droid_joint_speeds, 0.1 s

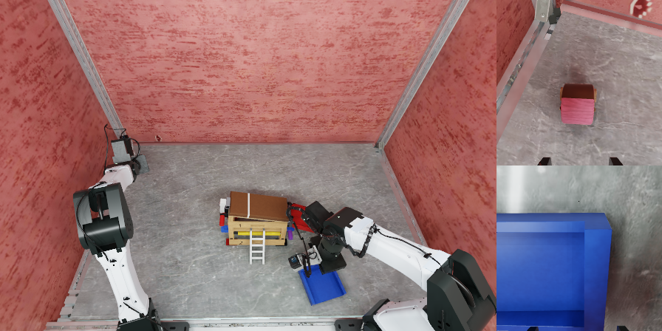R joints 34 81 51 -61 0 -71, 178 -186 74, -3 -2 -100, 97 25 -3, 48. L joints 16 123 90 -10 -2 -3, 555 467 94, 68 23 -69, 33 -95 1, 34. Camera -101 51 885, 63 -2 -77, -1 -100 1

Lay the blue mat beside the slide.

[-0.01, 0.09, -0.16, 0.25, -0.01, -0.01, 0.50, 0.00, 0.00, 0.01, 0.00, 0.00, 0.00, 0.63]
